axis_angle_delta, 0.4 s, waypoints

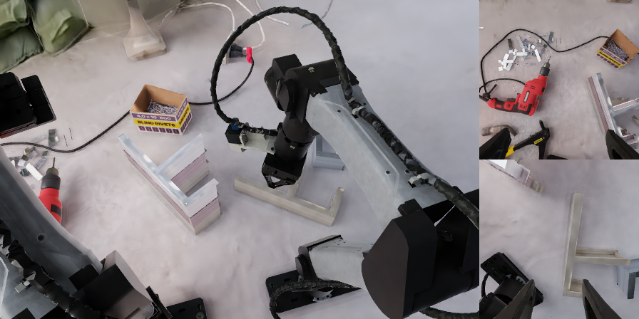R 187 -128 170, 8 15 -99, 83 -56 -2, 49. L 254 265 362, 54 13 -83, 22 -98 -1, 93. Camera -123 31 712, 55 -15 -82, -26 -96 0

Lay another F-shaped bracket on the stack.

right position: -2.1 -7.9 -6.3; rotation: 0.29 -0.73 -0.61 4.1; gripper: 5.0
left position: 0.0 0.0 0.0; rotation: 0.10 0.65 0.75 0.1
